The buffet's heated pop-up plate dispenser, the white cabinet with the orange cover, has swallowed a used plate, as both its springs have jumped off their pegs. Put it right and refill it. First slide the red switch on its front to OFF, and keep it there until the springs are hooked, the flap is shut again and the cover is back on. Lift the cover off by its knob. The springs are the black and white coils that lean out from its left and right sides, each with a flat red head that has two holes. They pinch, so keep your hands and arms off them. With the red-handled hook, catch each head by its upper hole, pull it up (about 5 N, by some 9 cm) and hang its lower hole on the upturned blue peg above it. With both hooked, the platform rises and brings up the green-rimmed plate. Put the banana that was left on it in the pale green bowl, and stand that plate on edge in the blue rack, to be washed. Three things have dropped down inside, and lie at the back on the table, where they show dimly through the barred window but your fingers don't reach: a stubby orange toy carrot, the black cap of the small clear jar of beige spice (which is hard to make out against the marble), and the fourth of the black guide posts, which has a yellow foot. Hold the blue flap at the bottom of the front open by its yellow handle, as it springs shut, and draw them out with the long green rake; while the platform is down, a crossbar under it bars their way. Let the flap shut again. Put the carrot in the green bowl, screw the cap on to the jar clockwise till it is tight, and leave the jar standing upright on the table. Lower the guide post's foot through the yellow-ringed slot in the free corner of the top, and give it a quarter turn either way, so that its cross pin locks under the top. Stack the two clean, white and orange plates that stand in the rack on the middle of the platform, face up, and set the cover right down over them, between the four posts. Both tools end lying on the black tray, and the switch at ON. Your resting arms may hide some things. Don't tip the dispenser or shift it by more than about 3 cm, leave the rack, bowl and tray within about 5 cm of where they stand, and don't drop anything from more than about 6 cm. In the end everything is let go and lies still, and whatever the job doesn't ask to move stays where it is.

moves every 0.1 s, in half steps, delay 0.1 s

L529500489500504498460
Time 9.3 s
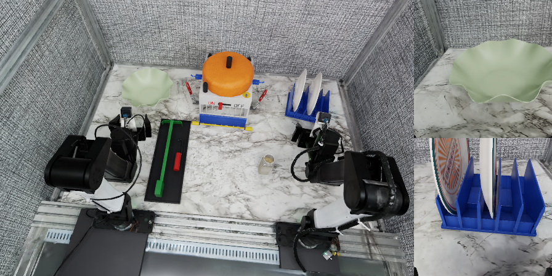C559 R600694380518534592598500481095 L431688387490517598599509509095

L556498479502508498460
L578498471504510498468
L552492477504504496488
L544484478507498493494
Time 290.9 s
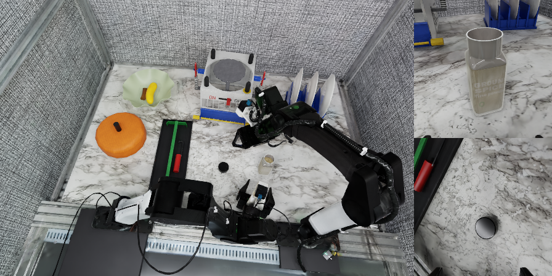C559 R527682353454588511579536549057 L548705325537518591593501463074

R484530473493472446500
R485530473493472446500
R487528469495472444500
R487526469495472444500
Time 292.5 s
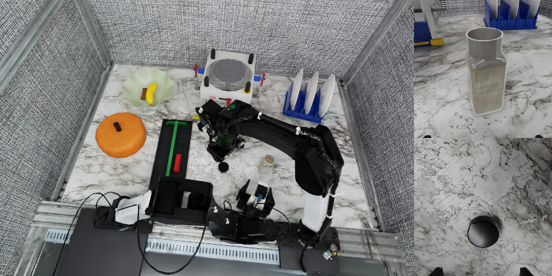C559 R514698350495600503569502572057 L548705325537518591593501463074

R516518482493498489500
R516514482495498488500
R517512484495498488500
R516512482493498489500
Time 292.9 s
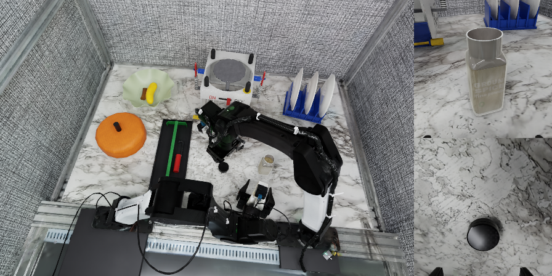C559 R514698350495600503569501572057 L548705325537518591593501463074

R518512482493498489500
R516510482493498489500
R515508487495500490500
R511504491495500494500
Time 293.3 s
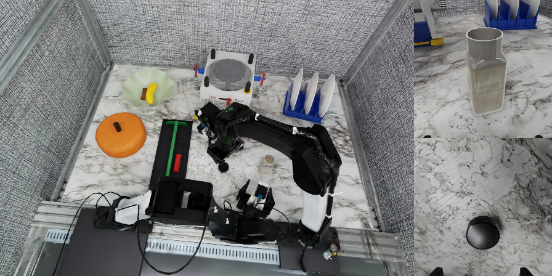C559 R515699348498600501568500573057 L548705325537518591593501463074

R506502495
hold
hold
hold
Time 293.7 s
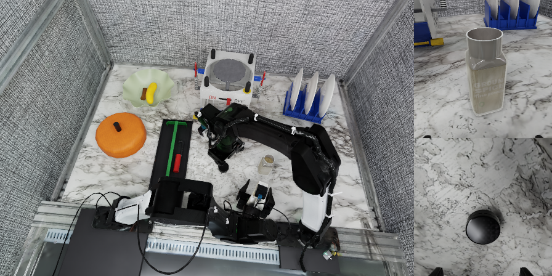C559 R516700348500600500568500573057 L548705325537518591593501463074

hold
R500516500 L506504520504512500500
R502534500 L512508541506524497500
R502548500 L519510556510532495500
R498552502 L528502568511536491500
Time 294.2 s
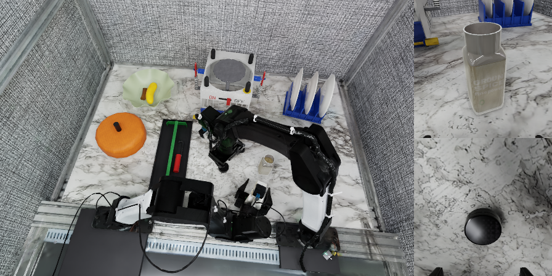C559 R518704346502600498568500573057 L547709329543518588589504455074

R493548507505500506500 L539486557513534485500
R489542509507500507500 L544476540512530483500
R485526513507500507500 L538474519510524483500
R485522513507500507500 L535476513511516485500
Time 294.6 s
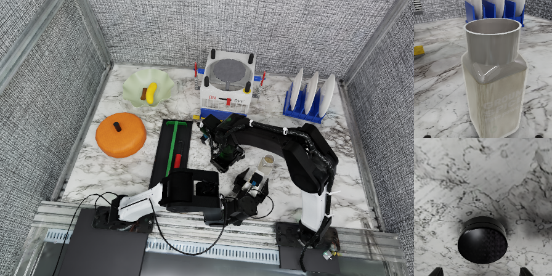C559 R519712345502600498568500573057 L550711338554513583583504445074

R487520513505500506500 L532480515509510485500
R491516509505500506500 L526482518507506487500
R491516509 L522484520507504489500
R491512509 L520484520507502489500
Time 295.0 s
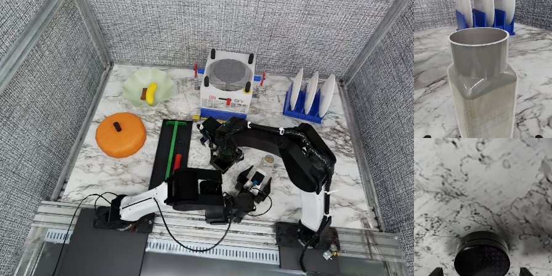C559 R518715346501600499568500573057 L552710340557509581581504442074

R491512509 L522486520507502489500
R493510507 L518488516505502489500
R493512507 L513486513503500492500
R493514507 L509486509501500492500
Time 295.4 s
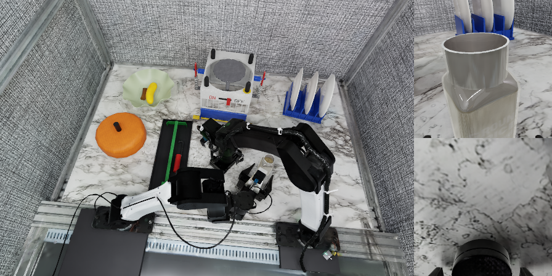C559 R518717346501600500568500573057 L554710341558506581581504442074

R492514505 L509486507501500492500
R494510505 L509488507501500494500
R493504507 L509488507501500494500
R493500507 L507490507
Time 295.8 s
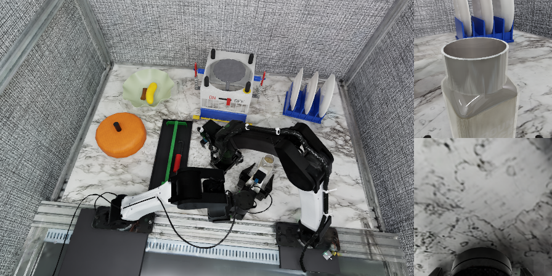C559 R518718346501600500568500573057 L555709342558504581581502442074

R494500505 L503496506
R494500505
R494500505
R494500505
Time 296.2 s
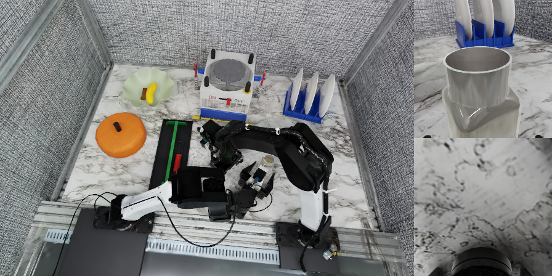C559 R518718346501600500568500573057 L555709343558503581581502442074

R494500505
R494500505
R494500505
R494500505
R494500503
R494500503
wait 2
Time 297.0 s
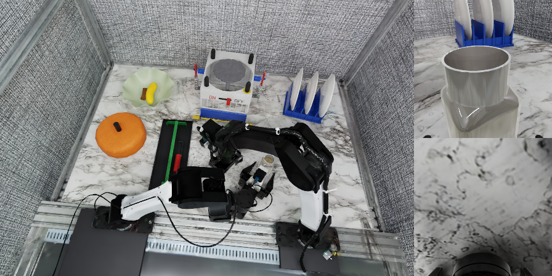C559 R517718347499600501568500573057 L555709343558503581581502442074

R504502498
R504500498
R504500498 L500500500500500500460
R504500496 L500500498500500500460
R504500496 L500500500500500500460
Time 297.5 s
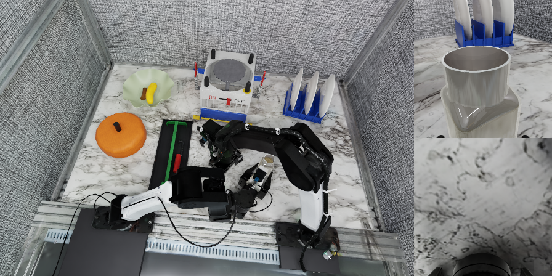C559 R517718347499600501568500573057 L555709343558503581581502442044

R504500498 L500500500500500500460
R504500498 L500500500500500500460
L500500500500500500460
hold
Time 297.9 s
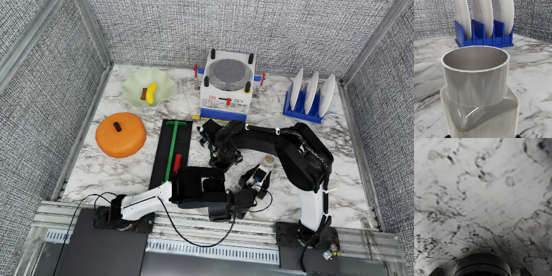C559 R517718347499600501568500573057 L555709343558503581581502442044

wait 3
R500500498500500498460
R500500498500500498460
R502500500500502498461
R502500500500502500461
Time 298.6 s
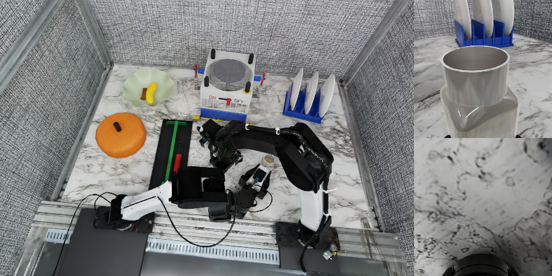C559 R517718347499600501568500573040 L555709343558503581581502442044

R502500500500502500461
hold
hold
hold
hold
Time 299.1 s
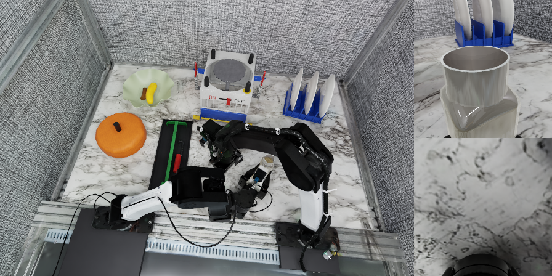C559 R517718347499600501568500573040 L555709343558503581581502442044

R502462500
R502422500500498500490
R520392502500484500490
R533370511504470504490
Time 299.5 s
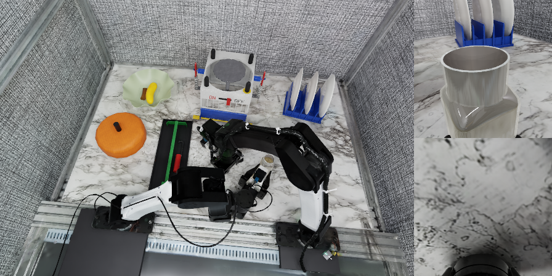C559 R518714346502600498568500573040 L555709343558503581581502442044

R552370515507456505490
R564378520504446504490
R566390522504440502490
R564396520504436502490
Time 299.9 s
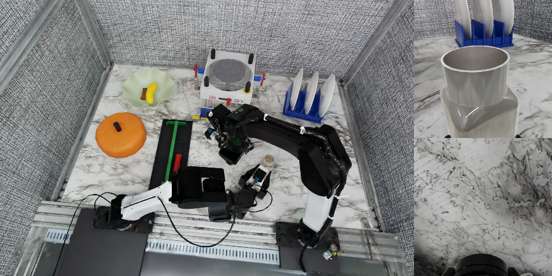C559 R526699349501600499553501585040 L555709343558503581581502442044

R564396518504434502490
R564392518504432504490
R568394514506432503490
R573398505506432503490
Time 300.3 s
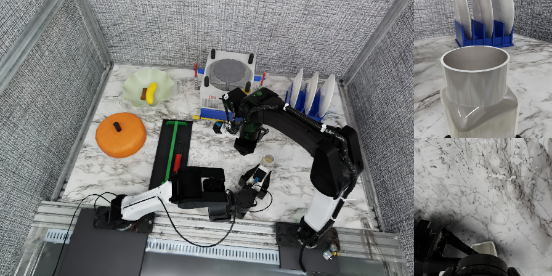C559 R536686353500600499528501596040 L555709343558503581581502442044

R575416487504434502490
R570432478504440502490
R560448472504446502490
R538462478504460502490
